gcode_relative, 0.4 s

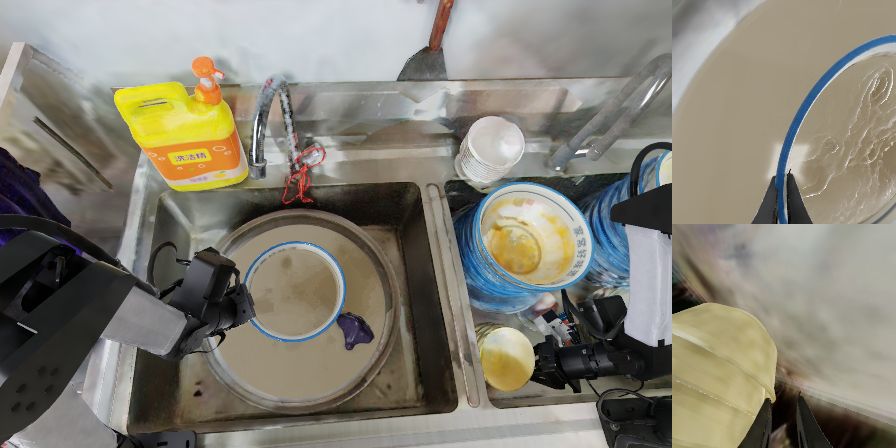R 91 -275 50, -3 65 -76, -48 -67 -56, 16. L 237 254 98, 31 -30 -90, 24 -89 38, 4. Camera 64 119 846, 41 -6 -91, -6 -100 4

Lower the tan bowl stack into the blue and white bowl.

T1 G91 G1 X0.3 Y-0.1 Z0.4
T2 G91 G1 X-0.2 Y0.2 Z0.0 A0.0 B0.0 C0.0 S0.0
